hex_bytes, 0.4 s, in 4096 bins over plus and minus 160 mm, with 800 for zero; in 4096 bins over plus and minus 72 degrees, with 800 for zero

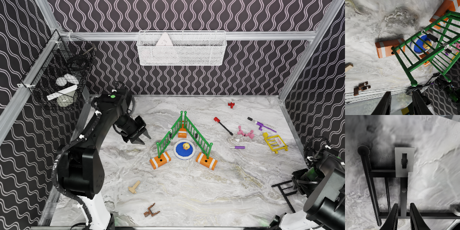R 508 854 294, 1 100 0, 25 0 -97, 18. L -115 714 454, 50 86 -3, 75 -42 52, 32. Camera 891, -1 78 63, 100 1 0

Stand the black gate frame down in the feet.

7E480D87F7F87F1803CF7800800800800800800A99
